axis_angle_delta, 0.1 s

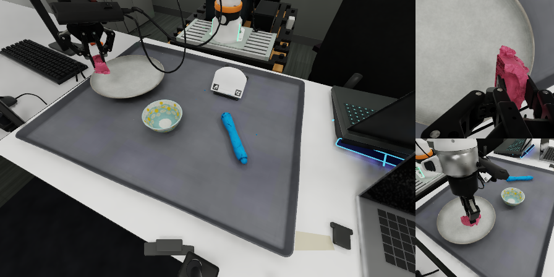R 596 -209 120, 12 -11 -99, 87 -48 16, 27. Camera 900 303 421, -51 -22 -83, -42 91 2

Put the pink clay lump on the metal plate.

position: -0.4 -1.9 -3.0; rotation: 0.03 -0.27 -0.96 11.9; gripper: 0.0
